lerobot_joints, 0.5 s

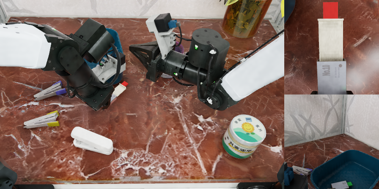R joints 41 100 34 64 -18 0, 310 29 189, 52 85 -2, 85 -52 -1, 0. L joints -40 81 48 -36 0 0, 232 113 77, 26 -22 -94, -64 -77 0, 30. Camera -164 24 571, 65 -2 -76, -1 -100 2
{"right_j1.pos": 40.6, "right_j2.pos": 100.0, "right_j3.pos": 34.0, "right_j4.pos": 64.1, "right_j5.pos": -17.8, "right_j6.pos": -0.1, "right_grip.pos": 0, "left_j1.pos": -39.7, "left_j2.pos": 81.5, "left_j3.pos": 47.9, "left_j4.pos": -36.3, "left_j5.pos": -0.2, "left_j6.pos": 0.2, "left_grip.pos": 32}

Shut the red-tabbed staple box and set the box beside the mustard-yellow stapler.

{"right_j1.pos": 41.9, "right_j2.pos": 103.6, "right_j3.pos": 35.1, "right_j4.pos": 66.8, "right_j5.pos": -16.4, "right_j6.pos": -0.1, "right_grip.pos": 0, "left_j1.pos": -38.4, "left_j2.pos": 75.1, "left_j3.pos": 57.3, "left_j4.pos": -53.8, "left_j5.pos": 0.5, "left_j6.pos": 1.8, "left_grip.pos": 30}
